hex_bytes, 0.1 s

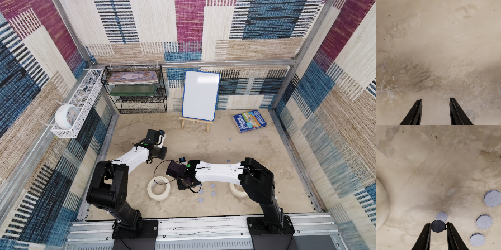R -26 865 313, -11 98 19, 96 5 27, 18. L -169 840 486, 13 88 47, 96 0 -27, 37. Camera 908, -1 78 63, 100 2 0

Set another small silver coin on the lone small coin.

8008048038007FF810F5F80080080080080080098D
